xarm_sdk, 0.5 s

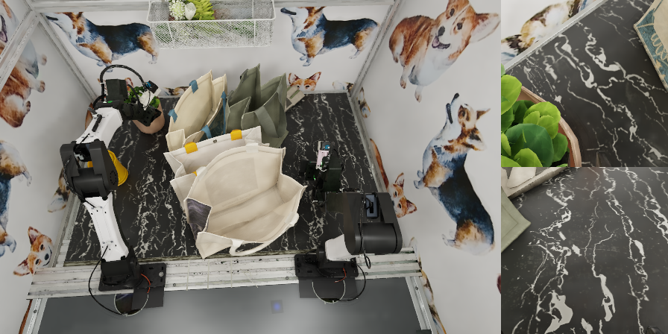R 362 -324 62, 87 -4 -48, -7 -100 -4, 91. L 579 269 114, 58 -40 -71, -63 -77 -8, 19. Camera -132 -48 921, 49 -3 -87, -6 -100 1
right.set_servo_cartesian([362.4, -323.5, 61.7, -175.3, -60.9, -8.2])
right.set_gripper_position(850)
left.set_servo_cartesian([579.1, 269.0, 113.9, -173.3, -44.7, -44.2])
left.set_gripper_position(182)

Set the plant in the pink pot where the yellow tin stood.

right.set_servo_cartesian([362.6, -323.5, 61.9, -175.2, -60.9, -8.2])
left.set_servo_cartesian([576.5, 271.2, 152.6, -173.4, -44.1, -43.6])
left.set_gripper_position(186)
